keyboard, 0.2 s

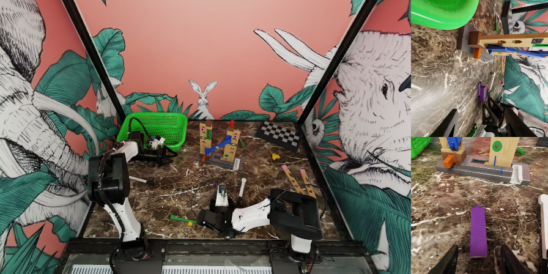R 75 836 336, 1 49 87, 100 0 -1, 50. L -152 751 494, 86 47 19, 47 -88 3, 55. Camera 879, 1 77 64, 100 -1 0

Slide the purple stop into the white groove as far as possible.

R> f4 w6
